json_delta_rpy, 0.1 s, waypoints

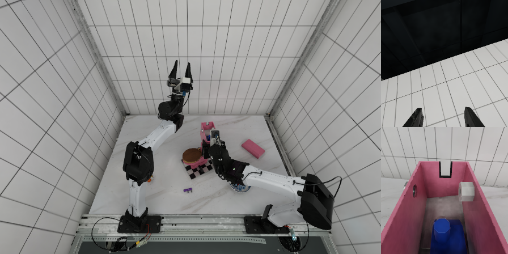R 332 -38 237, 95 16 -28, 16 -99 -3, 63. L 466 91 572, 48 -18 86, 14 -95 -28, 45. Camera -119 57 882, 64 1 -76, 0 -100 0

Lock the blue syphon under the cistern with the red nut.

{"right": {"position": {"x": -1.6, "y": -4.8, "z": -21.2}, "rotation": {"roll": -0.4, "pitch": -0.6, "yaw": -3.3}, "grip": 0.23}, "left": {"position": {"x": -1.4, "y": 0.4, "z": 1.9}, "rotation": {"roll": -0.1, "pitch": -0.8, "yaw": 0.4}, "grip": 0.48}}
